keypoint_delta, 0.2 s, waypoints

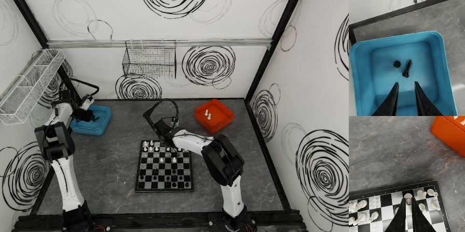R -2 822 519, 9 82 57, 99 0 -16, 10. L -499 831 683, 12 88 46, 96 1 -28, 31. Camera 896, 0 77 64, 100 0 0

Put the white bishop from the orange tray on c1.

R501499498505500500496500501 L497509505509496504501496507
